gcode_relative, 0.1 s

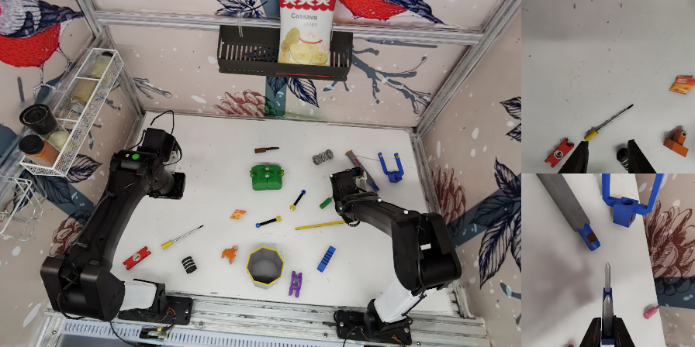R 364 -329 67, 43 -66 -62, -17 -73 66, 9. L 284 280 197, 26 0 -96, 0 -100 0, 31. Camera -92 14 935, 53 3 -85, 8 -100 1

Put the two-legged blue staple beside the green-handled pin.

T1 G91 G1 X6.0 Y4.5 Z-1.9 A-0.8 B0.9 C1.3 S0.0
T2 G91 G1 X0.0 Y0.0 Z0.0 A0.0 B0.0 C0.0 S31.4
